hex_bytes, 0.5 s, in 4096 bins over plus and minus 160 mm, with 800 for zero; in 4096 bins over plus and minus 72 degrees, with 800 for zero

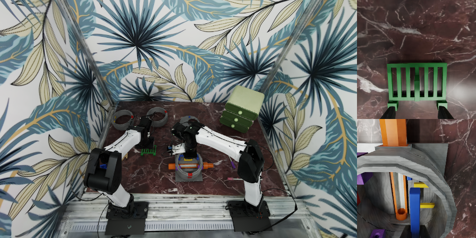R 70 771 348, 0 100 1, -4 -1 100, 7. L -176 821 424, 0 98 21, 100 0 0, 43. Camera 890, 1 79 61, 100 -2 0

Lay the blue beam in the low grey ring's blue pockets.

7FE804831800800800FFF80080080080080080084C
